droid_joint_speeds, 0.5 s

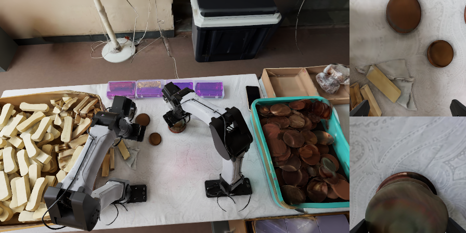R joints 32 107 79 -52 0 1, 327 -28 63, 14 9 -99, 51 -86 0, 87. L joints -13 69 59 -66 0 0, 231 175 141, 23 -5 -97, -23 -97 0, 94. Camera -86 -7 872, 47 -1 -88, -6 -100 -2

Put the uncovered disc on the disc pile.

[0.00, 0.00, -0.01, 0.00, 0.01, 0.00, 0.15, 0.00, 0.00, 0.00, 0.00, 0.00, 0.00, 0.00]
